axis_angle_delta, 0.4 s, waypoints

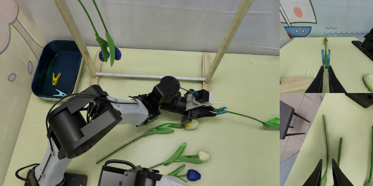R 11 56 38, -12 21 -97, 88 48 -1, 25. L 263 -176 69, -8 -98 -20, -100 7 2, 14. Camera 60 -2 715, 36 9 -93, 10 -99 -6

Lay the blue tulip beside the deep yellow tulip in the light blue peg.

right position: 0.3 -0.5 -2.3; rotation: 0.45 0.83 -0.32 0.8; gripper: 2.6
left position: 0.0 0.0 0.0; gripper: 0.8
